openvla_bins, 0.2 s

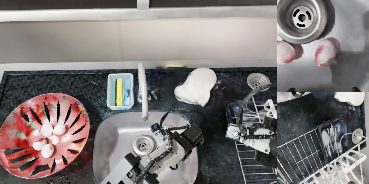R 303 113 621, 3 2 100, 24 -97 1, 56. L 98 237 974, -13 27 95, 87 -43 24, 62. Camera 912, -1 -49 -87

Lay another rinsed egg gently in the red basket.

128 128 128 128 128 128 152 127 135 149 128 134 138 170
